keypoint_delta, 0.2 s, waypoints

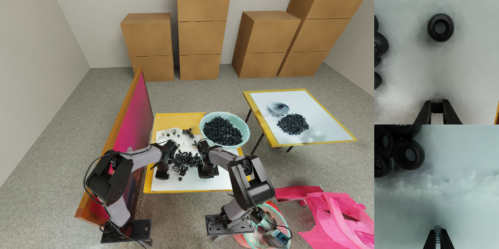R 105 816 360, 1 100 3, 100 -1 7, 7. L -120 814 361, 3 100 -1, -12 -1 -99, 15. Camera 831, 0 74 68, 100 0 0

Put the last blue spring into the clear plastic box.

R500497500504500501494501500 L500497501501501505500500496
